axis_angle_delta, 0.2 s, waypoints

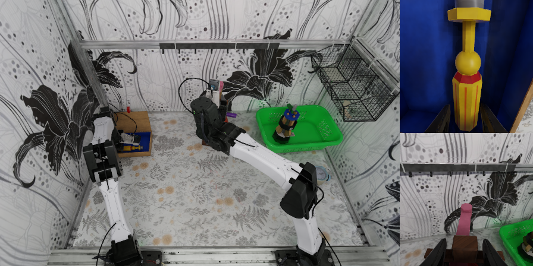R 459 10 381, 97 -22 -10, -22 -97 -1, 45. L 494 460 23, 12 1 -99, -99 -5 -12, 36. Camera -143 68 919, 63 0 -78, -1 -100 0

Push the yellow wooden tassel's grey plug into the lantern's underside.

right gripper: 4.1
left gripper: 3.0
